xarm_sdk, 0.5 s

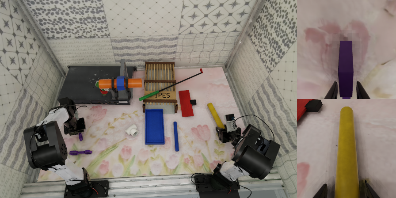R 269 -403 17, 79 17 -59, 19 -98 -2, 53. L 286 378 26, 7 3 -100, 25 -97 -1, 27. Camera -138 5 928, 57 -1 -82, -5 -100 -2
right.set_servo_cartesian([269.2, -402.6, 17.3, -177.8, -53.5, 9.2])
right.set_gripper_position(494)
left.set_servo_cartesian([286.4, 378.4, 26.4, -179.6, -4.4, 14.7])
left.set_gripper_position(254)

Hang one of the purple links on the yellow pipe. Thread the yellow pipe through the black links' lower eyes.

right.set_servo_cartesian([271.3, -405.3, 16.2, -178.7, -53.0, 9.4])
right.set_gripper_position(489)
left.set_servo_cartesian([285.5, 378.4, 24.4, -179.5, -4.4, 14.7])
left.set_gripper_position(247)
